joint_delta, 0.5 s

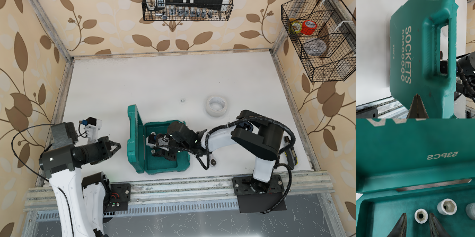R joints 62 106 43 23 -19 -14, 157 104 40, 5 79 -60, 100 -8 -2, 28. L joints 16 33 46 -82 43 -4, 123 223 200, 45 -58 -68, 3 -75 66, 0. Camera -175 31 917, 49 -3 -87, -6 -100 0

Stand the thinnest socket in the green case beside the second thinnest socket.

R481417537377500550501
